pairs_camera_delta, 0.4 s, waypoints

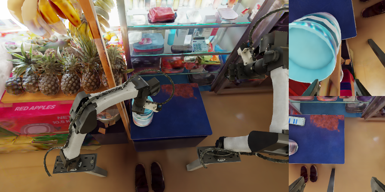R 411 -95 668, -1 5 100, 100 -6 1, 93. L -27 72 841, -5 46 89, -21 87 -46, 50. Camera 1463, -1 -53 -85

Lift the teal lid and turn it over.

L: position x=+1 y=+23 z=+48 rotation rx=-0.7 ry=-0.8 rz=+0.8 grip=-1
